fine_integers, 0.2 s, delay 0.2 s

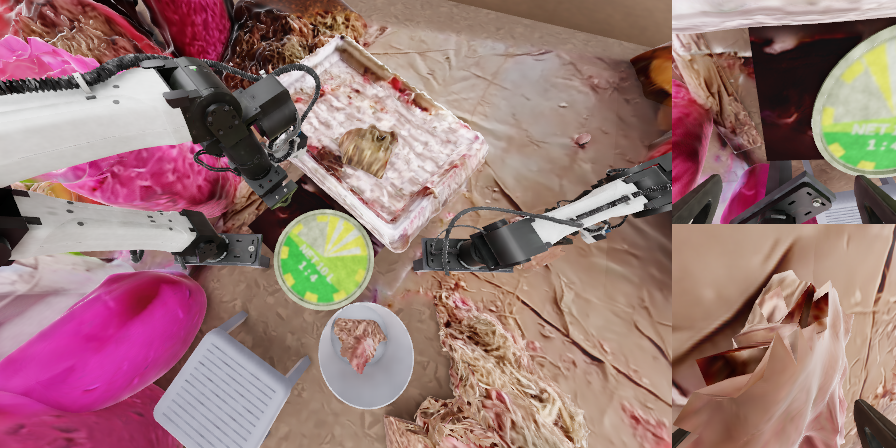R 113 -732 118, -40 2 -92, -81 46 36, 93. L 128 159 451, 1 -2 -100, -70 -71 1, 94. Camera -82 1 896, 27 2 -96, 3 -100 -2
11313,-73245,11848,14429,-23835,-3280,9339,12826,15876,45064,28926,-11846,299,9400

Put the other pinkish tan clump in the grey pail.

10405,-72540,11464,14636,-23282,-3800,9400,12808,15892,45048,28930,-11841,291,9400
